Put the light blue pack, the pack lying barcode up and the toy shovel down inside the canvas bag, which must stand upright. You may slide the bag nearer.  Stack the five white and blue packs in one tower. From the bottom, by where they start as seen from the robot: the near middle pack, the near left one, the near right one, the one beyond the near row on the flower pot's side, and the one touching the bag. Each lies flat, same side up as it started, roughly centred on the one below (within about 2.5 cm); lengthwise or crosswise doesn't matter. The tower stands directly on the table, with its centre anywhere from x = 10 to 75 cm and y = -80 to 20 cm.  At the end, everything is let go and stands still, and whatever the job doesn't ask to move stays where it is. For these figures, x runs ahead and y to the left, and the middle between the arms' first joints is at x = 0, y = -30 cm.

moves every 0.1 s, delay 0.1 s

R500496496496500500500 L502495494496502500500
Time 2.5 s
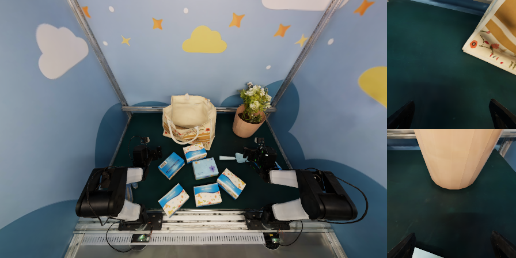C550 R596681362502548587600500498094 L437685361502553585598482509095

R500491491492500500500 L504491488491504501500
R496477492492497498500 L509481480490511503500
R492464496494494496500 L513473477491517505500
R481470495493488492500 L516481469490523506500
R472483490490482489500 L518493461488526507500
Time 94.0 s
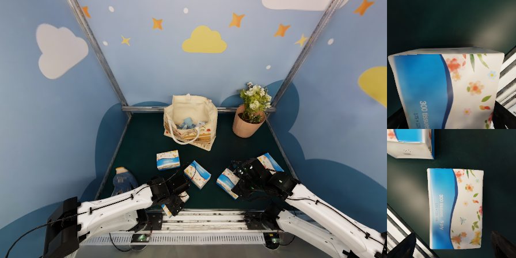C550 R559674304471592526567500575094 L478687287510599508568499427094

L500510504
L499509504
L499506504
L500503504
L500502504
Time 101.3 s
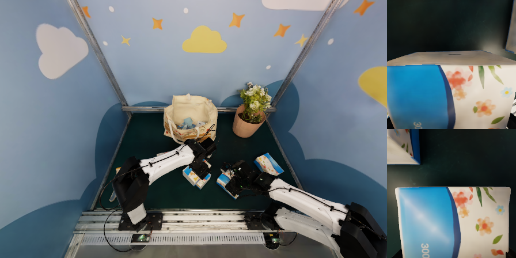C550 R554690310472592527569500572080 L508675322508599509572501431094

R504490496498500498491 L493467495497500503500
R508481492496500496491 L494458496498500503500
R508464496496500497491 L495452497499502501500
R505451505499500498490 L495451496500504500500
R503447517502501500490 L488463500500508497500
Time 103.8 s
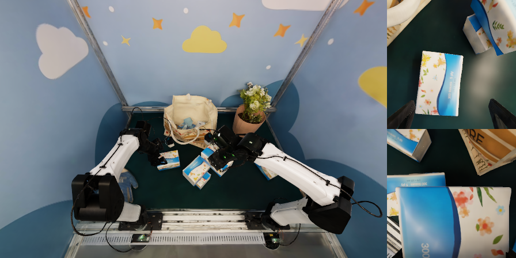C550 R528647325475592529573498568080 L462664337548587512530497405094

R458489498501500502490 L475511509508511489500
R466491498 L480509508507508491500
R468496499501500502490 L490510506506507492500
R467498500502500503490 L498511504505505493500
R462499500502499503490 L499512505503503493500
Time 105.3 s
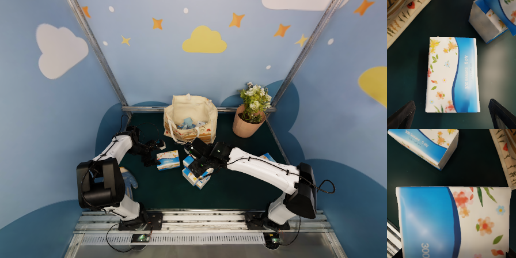C550 R507660321474593526569499572080 L452673341558580514524499403094

R498496503502501502515 L501498499
R498496503502501502515 L501498498
R498496503502501502510
R499496502
R504488499500500499500
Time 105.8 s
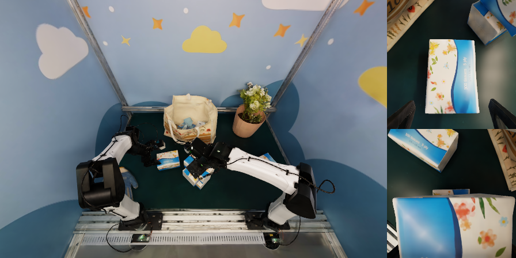C550 R507660322473593527570499572093 L453672340559579513523499403094

R508480495498500497500
R509466494498500496500
R507456495
R510455493499500498500
R516460490498499497500
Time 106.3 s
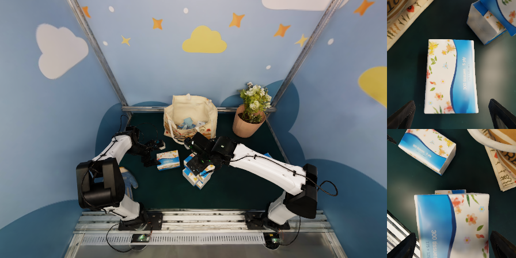C550 R507646322472592528570499572093 L453672340559579513523498403094

R516477489497499496500
R527482493497499497500
R537485497498500499500
R535486498
R540492500498500501500
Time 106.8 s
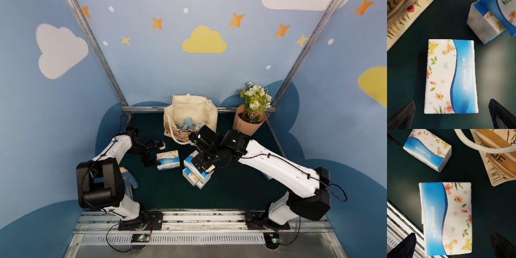C550 R516638322473592529572499570093 L453672340559579513523498403094

R540500499
R542507500497499500500
R541507501
R539506501499498502500
R537506501499498502500
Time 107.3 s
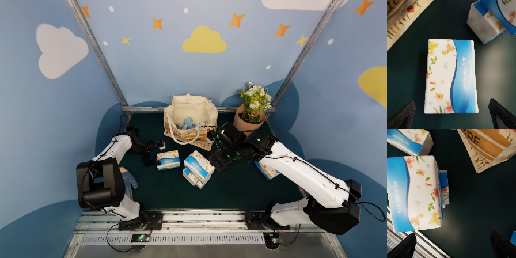C550 R534640323475592529575499566093 L453672340559579513523498403094

R537507502499498502500
R536509501500498502500
R536510501500498502500
R535510501500497502500
R535511502501497502500
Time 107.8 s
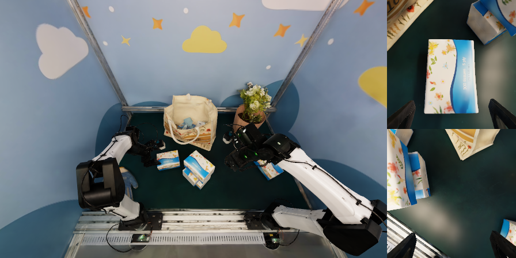C550 R554644325477592531579499561093 L453672340559579513523498403094

R535512502501497502500
R535514500501497502500
R533513501501497503500
R533514501502496503500
R519509500501495503500
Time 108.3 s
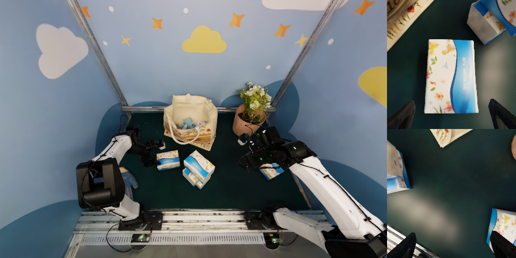C550 R571650326479592533583499556093 L453672340559579513523499403094

R518509500502495502500
R521510501502496503500
R531515500502499503500
R521510500501497502500
R518510500502496503500
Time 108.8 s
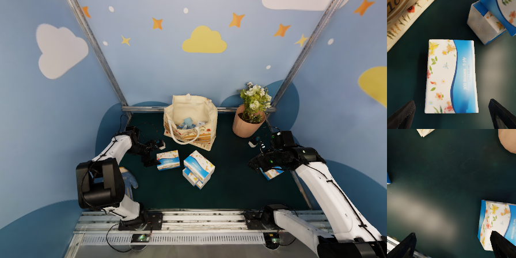C550 R585656326481592536586498551093 L453672340559579513523499403094

R521510502502496503500
R531516501502500503500
R521511501502498503500
R519511502502497503500
R523511503502497504500
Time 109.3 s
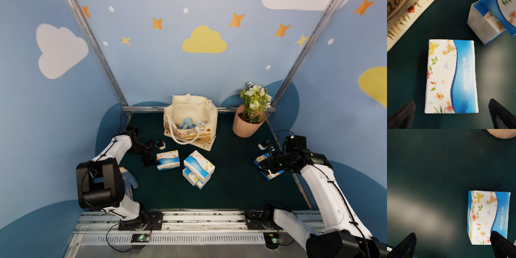C550 R596660326483591538588496547093 L453672340559579513523499403094

R531516503502499504500
R521513502501498504500
R518513503502496504500
R518512504503496504500
R520514503503498505500
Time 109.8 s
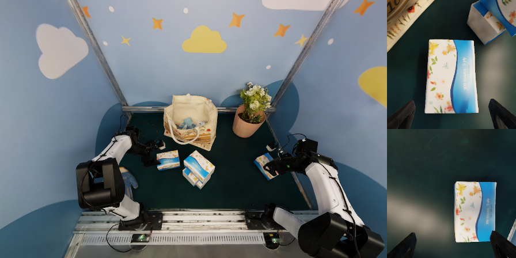C550 R610666327486591540591497541093 L453672340559579513523499403094

R517513502502498505500
R510509503503497504500
R505509504503497504500
R501510503502497505500
R499510503501497506500
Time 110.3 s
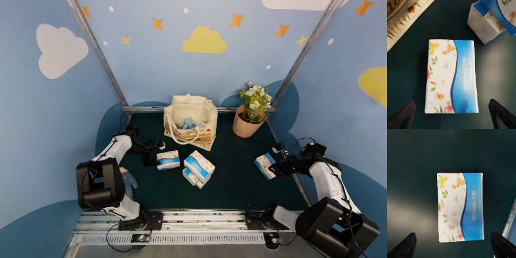C550 R616670327486590541592496540093 L453672340559579513523499403094

R499510503501498506500
R498509503501498505500
R498509502501498505500
R499509502501498505500
R498508501500498506500
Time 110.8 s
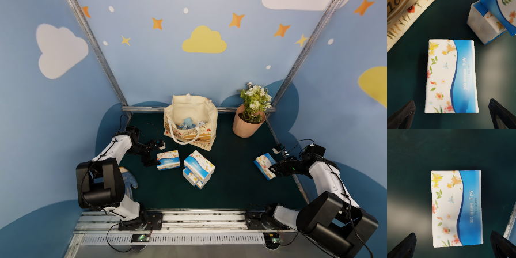C550 R619673328486590541592496539093 L453672340559579513523499403094

R496505501500498506500
R493503501501497506500
R493501500501497505500
R493501500501497505500
R493501500501498505500
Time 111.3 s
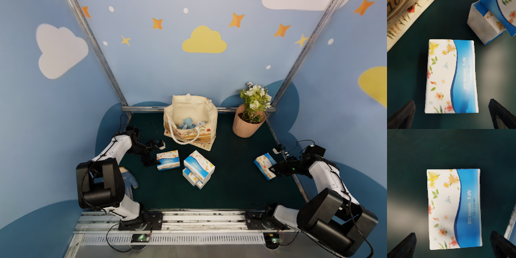C550 R619674328485590542592497539093 L453672340559579513523499403094

R493502499500498505500
R494502499500499504500
R496502498
R497501498
R499501498
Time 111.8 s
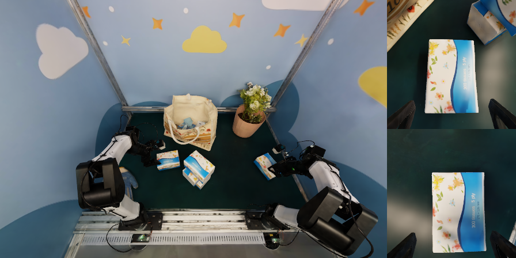C550 R617674328481589542591500541093 L453672340559579513523499403094

hold
hold
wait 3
R506504505
R512507511501502498500
R511510513
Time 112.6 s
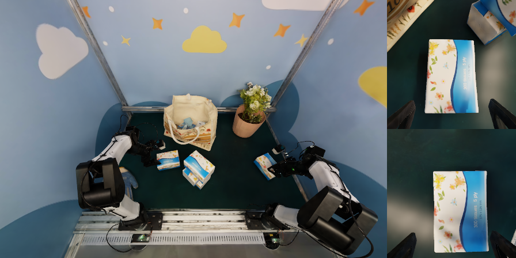C550 R618676328480589540592503540093 L453672340559579513523499403094

R509509513502502497500
R506508511502501497500
R504509510
R503509510
R502509511501501498500
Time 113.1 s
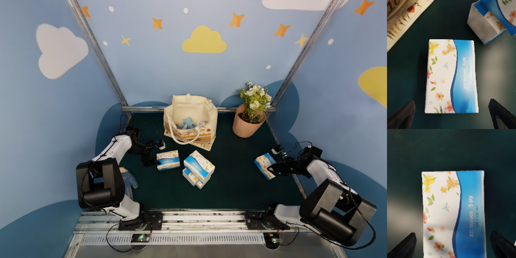C550 R619680331480589541592502540093 L453672340559579513523499403094

R502510511501502498500
R502512512502502497500
R501513512501502497500
R501513512501502497500
R502512511
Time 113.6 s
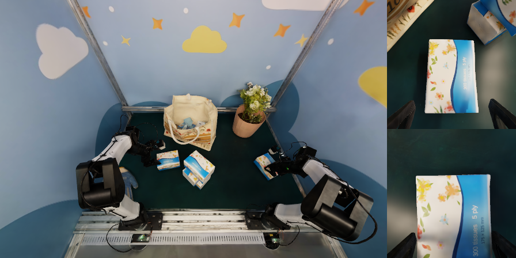C550 R618685334480589542592501540093 L453672340559579513523499403094

R503507508501502498500
R503506507
R502506507500501498500
R500508506
R499509506
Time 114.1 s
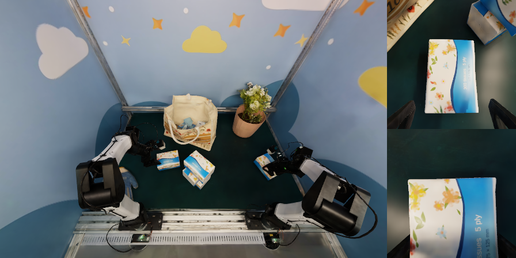C550 R617688335480589542592502540093 L453672340559579513523499403094

R500507505
R501505504
R501503503
R502502503
R502502503
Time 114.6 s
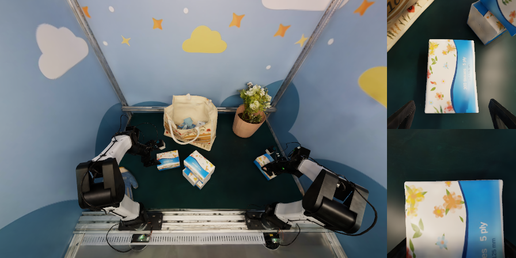C550 R617689336480588542592501540093 L453672340559579513523499403094

R502502503
R502501503
R502500502
R502500501
hold
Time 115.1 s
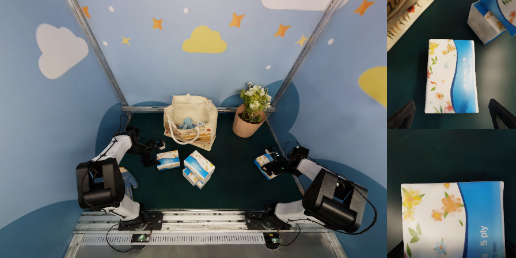C550 R617690336482589542592500539093 L453672340559579513523499403094

hold
hold
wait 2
R500500500499500500491 L503508504501499500500
R500499500499500500491 L505515508502499500500
R500500500499500500482 L510521508
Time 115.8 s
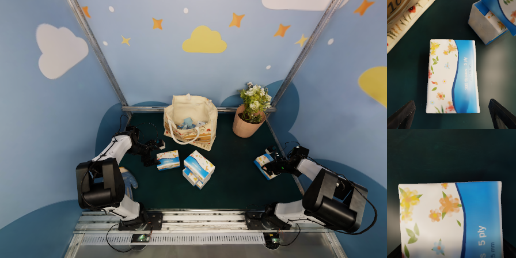C550 R617690336482589542592500539086 L452672342559579516524502403094

R500500500500499500482 L514526504
R500499500500499500482 L517528502
R500499500500499500482 L516529501497499500500
R497490496497500502491 L514529501496499500500
R495480492495500503491 L514528501496499500500
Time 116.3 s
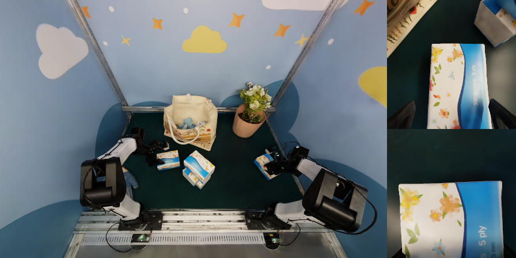C550 R617690336482589542592500538080 L458678344559579517523504403094

R491466493496501503491 L513528501496499500500
R487456495497501501490 L513528500496499499500
R489461498 L509523498496499499500
R482465498 L509523497497499500500
R475470496 L512524497497500500500
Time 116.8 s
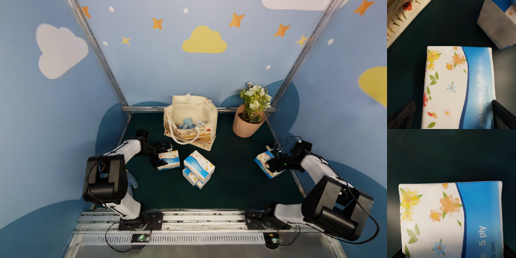C550 R614678335481591537592503539080 L460683345559579517525502403094

R469468497499500501490 L514526497497501500500
R468464500501500500490 L513524496497502500500
R468464501502501499490 L512524495497503500500
R467467499502501499490 L511523494497503500500
R467468497501501499490 L510523494497503500500
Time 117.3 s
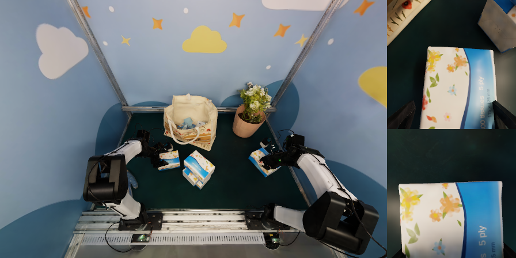C550 R599669334479592534590504544080 L461684344559579517526501404094

R467467498501501499490 L510523494497503500500
R468466499502501500490 L510523494497503500500
R468466500502501500490 L510523494497503500500
R468466499503501500490 L510523494497503500500
R468466500503501500490 L510523494497503500500
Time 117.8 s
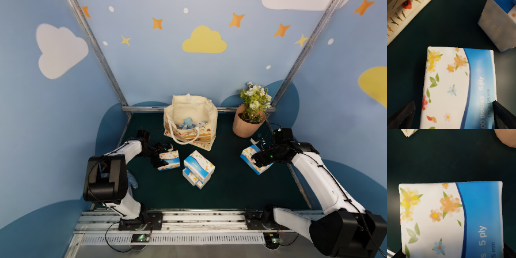C550 R584659334478592532587503550080 L461684344559579517526501404094

R467466499503501500490 L510523494497503500500
R468466499503501500490 L510523494497503500500
R468467500503501501490 L510523494497503500500
R468470500502501501490 L510523494497503500500
R468471500501501501490 L510523494497503500500
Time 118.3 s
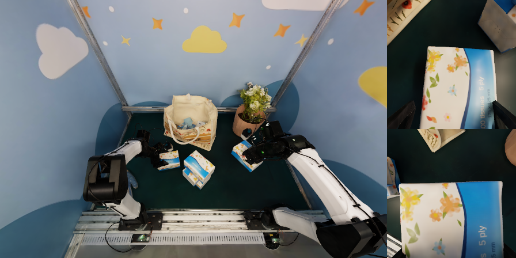C550 R568648333477592532583502555080 L461684344559579517527501404094

R467471500502501501490 L510523494497504500500
R467470499502501501490 L510523494497504500500
R467470498503501501490 L510523494497504500500
R467471499503501501490 L510523495497503500500
R466473498503500501490 L510523495497503500500
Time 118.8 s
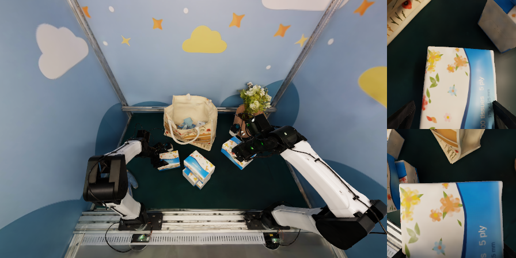C550 R552638331475592530580502560080 L461684344559579517527501404094

R465474498503500501490 L510523494497503501500
R464475498503500501490 L510523494497504501500
R477481500503502501490 L510523494497504500500
R476484500504501502490 L510523495497503500500
R473485498504501501490 L510523495497503501500
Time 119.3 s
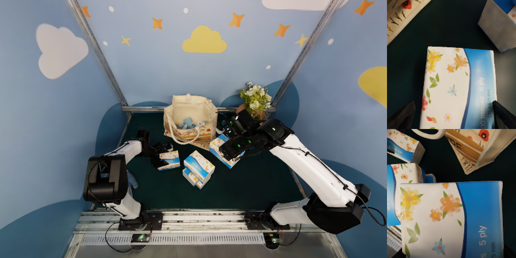C550 R537632329474592529576501564080 L461684344559579517527501404094

R463482498505499502490 L510523495497503501500
R470484500505499503490 L510523494497504501500
R472488499505500503490 L510523494497503500500
R470490498505500502490 L510523495497503501500
R461489497506500503490 L510523495497503501500
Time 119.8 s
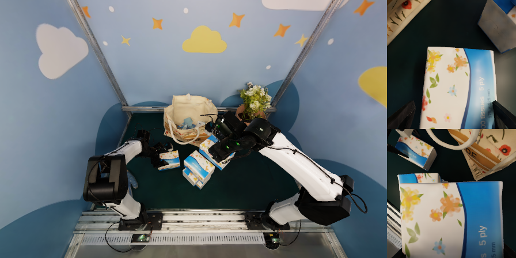C550 R525630326472592529573500568080 L461684344559579517527501404094

R468490498505500503490 L510523494497504501500
R471495499505501504490 L510523494497504501500
R470498499505501505490 L510523494497504501500
R468498500506500505490 L509523494497503501500
R471504502506500506490 L509523494497503501500
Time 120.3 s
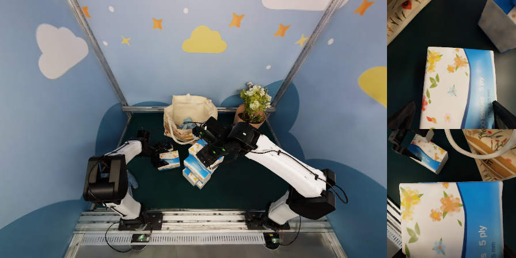C550 R513633321472592528569499572080 L462684344559579517527501404094

R480507506506501506490 L510523494497504501500
R489505509506502506490 L510523494497503501500
R494504508505502506490 L509523494497503501500
R494499507506502507490 L509523494497503501500
R496496506506502507490 L509523494497503501500
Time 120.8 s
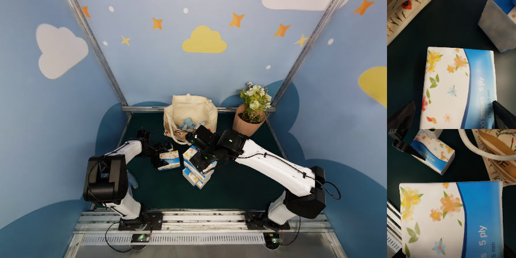C550 R509641321473592528568498573080 L462684345559579517527501404094

R497491506506502507490 L509523494497503501500
R498491505505502506490 L509523494497503501500
R499493505505502505490 L509523494497503501500
R500495504505502505490 L509523494497503501500
R501496503504502504490 L509523494497503501500
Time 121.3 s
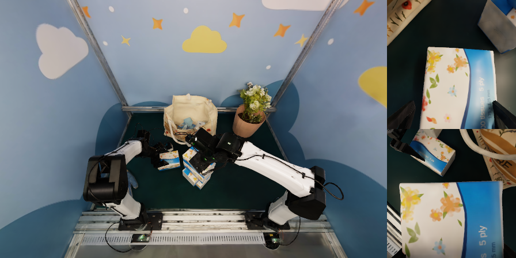C550 R508643321471591529569499573080 L462684345559579517527501404094

R502496503504502503490 L509523494497503501500
R501495503503502503490 L509523494497503501500
R501494503503502503490 L509523494497503501500
R502493503503502502490 L509523494497503501500
R502493503503502502490 L509523494497503501500
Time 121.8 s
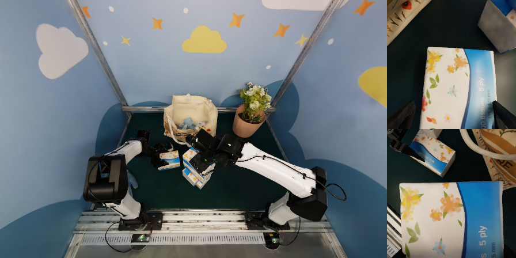C550 R508644321470591530569499573080 L462684344559579517527501404094

R502493503503502502490 L509523494497503501500
R502494503503502502490 L509523494497503501500
R501494503503501502490 L509523494497503501500
R500495503502501502490 L509523494497503501500
R499496503 L509523494497503501500
R499497502 L509523494497503501500
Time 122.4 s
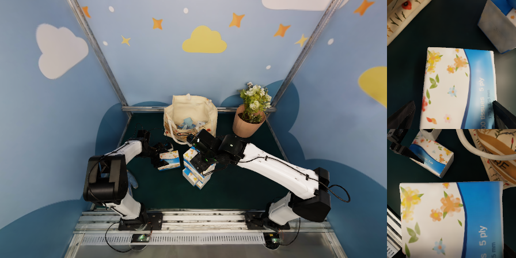C550 R509643322470590532570498572080 L462684345559579517527501404094

R499498501 L509523494497503501500
R499498500 L509523494497503501500
L509523494497503501500
R500500500 L500500500500500500500
hold
hold
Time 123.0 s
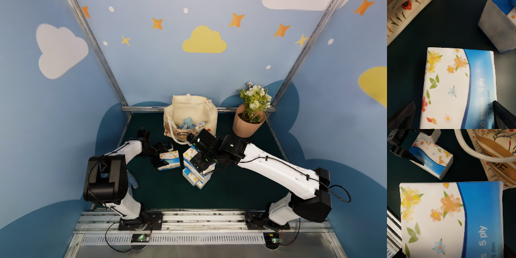C550 R509642322469589533570498572080 L462683345559579517527501404094

L501503499
L502503499
L501503499
L501503499
L501503499
L501503499
L501503499
R500500499500500500515 L496496494498501500500
R500500500500500499515 L491490490497503500500
R500500500500500499511 L488487487497504500500
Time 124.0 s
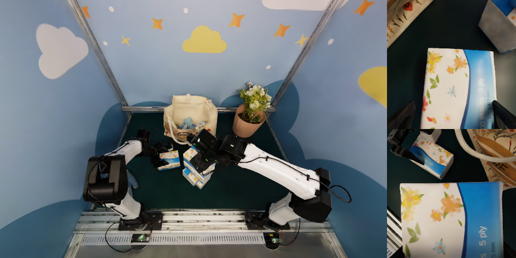C550 R509642322469589533570498572093 L461682344559579516525501403094

L486487485497506499500
R504492498499500497500 L491492489498505499500
R508484495498499496500 L497495494499504499500
R508473495498500496500 L503499498
R508470495497500495500 L505502500
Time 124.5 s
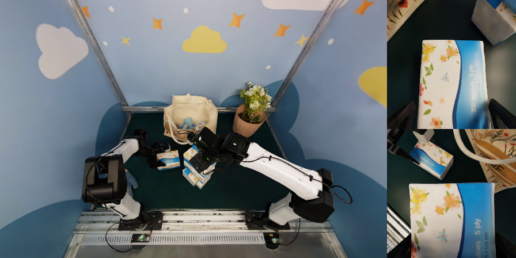C550 R509635321467588533570499572094 L458681342559580514522500403094

R508470494497500495500 L506504501
R510473492497500495500 L507506502500500499500
R511486491496500494500 L506506501
R519492494497502495500 L508510500
R525497498497504496500 L510514500
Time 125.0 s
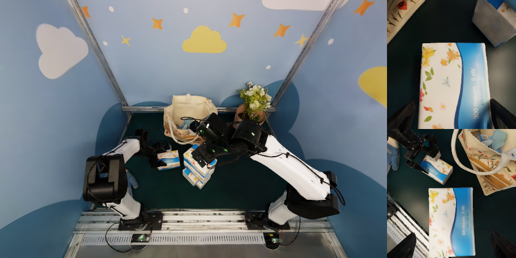C550 R511620320465587535570500572094 L460682343559580514522501402094

R535503500497506496500 L512516500
R545505500498508497500 L512517500
R549507499498508497500 L511517502
R547508499498508498500 L508514502499499499500
R543509500498508498500 L507513501
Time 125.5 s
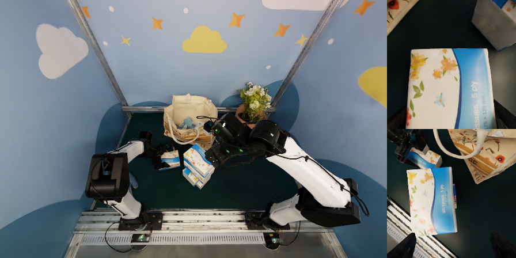C550 R528621320471588536577499564094 L464687343560579514521501402094

R543511501498507498500 L507514499497499499500
R527509501499504499500 L505511498497499499500
R526509501499504499500 L502507497497499500500
R525510501500503499500 L501504496
R528512501499504499500 L500504496
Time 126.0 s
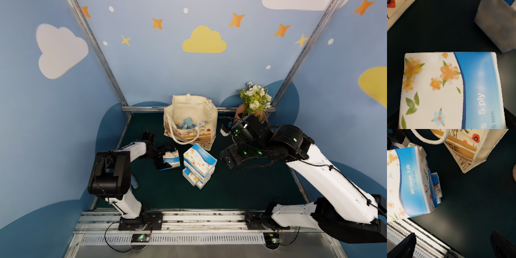C550 R542624320475589538582499557094 L466690344560579513521501402094

R526509501500503499500 L500504496
R516505501 L500504496
R511506501500501499500 L500503496
R509508502 L500503497
R510509502499501498500 L500502497
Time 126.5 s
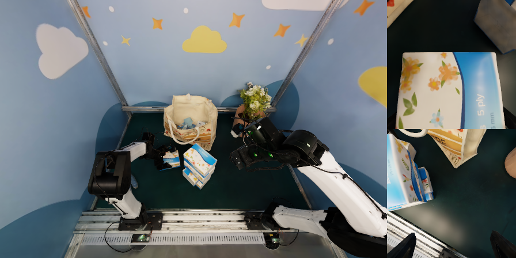C550 R551625320477589540585498552094 L466690343560579513521500402094

R510507502 L500502498
R508506501499501499500
R508506501
R507507501
R506507501499500499500
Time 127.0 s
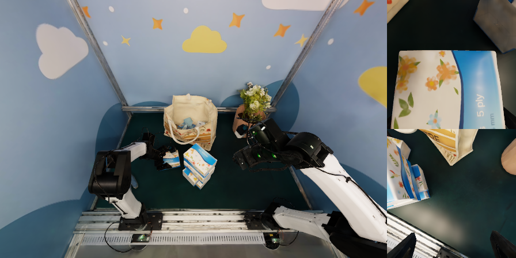C550 R555626320479589541587498550094 L466691343560579512522499402094

R503505501
R501504501
R500504501
R500504501
R500504501
R500504501
R499504501
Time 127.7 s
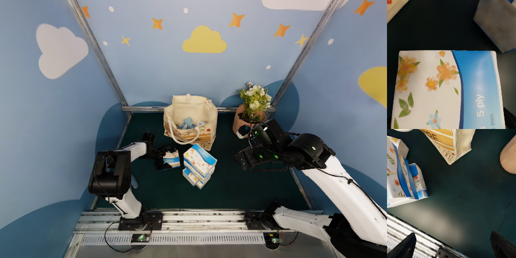C550 R556627320479589541587498550094 L466691343560579512522499402094

R499503501
R499502501
R499502501
R499502501
R499502501
hold
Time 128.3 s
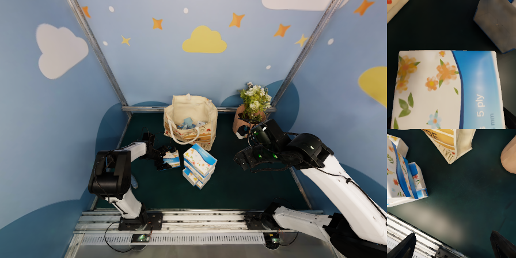C550 R556628320479589540586498550094 L466691343560579512522499402094

hold
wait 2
L500499500500500500491
L500499500500500500491
L500499500500500500482
L500499500500500499482
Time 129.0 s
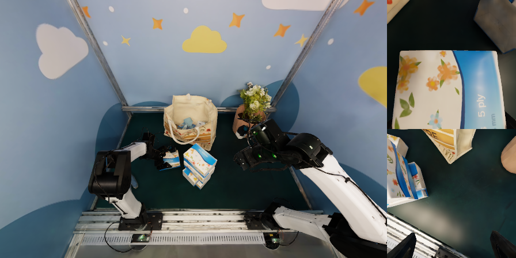C550 R556628320479589540586498550094 L466691343560579512522499402083

L500499500500500499482
L500499500500500499482
L500488495497500499491
L500476491495500499491
L497464489495499500491
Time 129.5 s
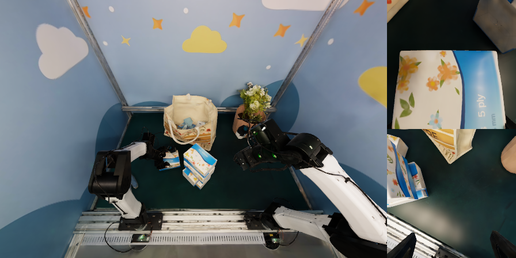C550 R556628320479589540586498550094 L466690342560580509522495402080

L493454491498498500490
L483448486499494500490
L474448481497489500490
L469444476496483500490
L470439475495480500490
